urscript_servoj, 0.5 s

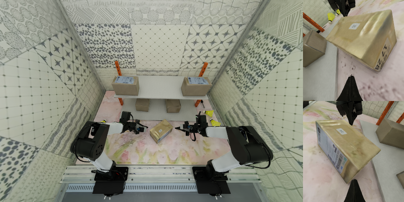R joints 4 93 30 10 -65 -72, 272 -136 76, 18 92 -35, 95 -7 31, 0. L joints -12 98 37 7 60 86, 284 94 72, 10 -91 -41, -84 15 -53, 0. Camera -36 57 783, 63 0 -77, 0 -100 0
servoj([0.0675, 1.6312, 0.5149, 0.1730, -1.1378, -1.2524]) # right
rq_move(255) # right
servoj([-0.2157, 1.7112, 0.6523, 0.1182, 1.0386, 1.5090]) # left
rq_move(255) # left

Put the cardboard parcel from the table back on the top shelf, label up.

servoj([0.0280, 1.7398, 0.6121, 0.1356, -1.1420, -1.7508]) # right
servoj([-0.1949, 1.5777, 0.4274, 0.2284, 1.0729, 1.8343]) # left
